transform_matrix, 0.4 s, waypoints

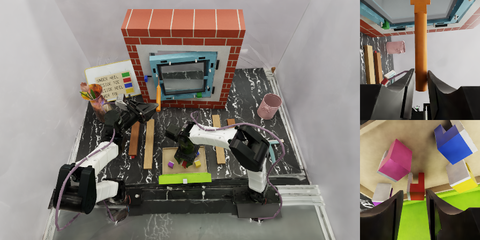R 147 8 42, 0 1 -100, -39 -92 -1, 35. L 326 131 257, 76 -66 2, -6 -4 100, 18. Camera -179 -1 964, 52 3 -85, -1 -100 -4
right matrix: 0.919 -0.393 0.003 0.147 -0.393 -0.919 0.010 0.008 -0.001 -0.011 -1.000 0.042; gripper: 0.035
left matrix: 0.652 -0.063 0.755 0.326 0.754 -0.042 -0.655 0.131 0.073 0.997 0.020 0.257; gripper: 0.018

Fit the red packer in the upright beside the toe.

right matrix: 0.919 -0.394 0.005 0.147 -0.394 -0.919 0.010 0.007 0.001 -0.011 -1.000 0.043; gripper: 0.000
left matrix: 0.644 -0.072 0.761 0.339 0.761 -0.033 -0.647 0.133 0.072 0.997 0.034 0.260; gripper: 0.000
